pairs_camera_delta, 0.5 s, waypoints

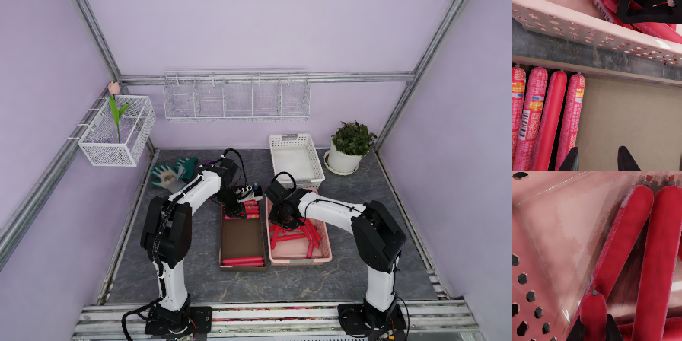R 91 202 922, -12 44 89, 93 36 -5, 17. L -47 162 894, 43 62 66, 21 64 -74, 31. Camera 870, 0 -64 -77

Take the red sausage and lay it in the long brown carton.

R: position x=+14 y=-45 z=-62 rotation rx=+8.1 ry=-2.9 rz=+13.4 grip=-7 | L: position x=+50 y=-14 z=-74 rotation rx=-11.1 ry=-3.6 rz=-13.1 grip=+1
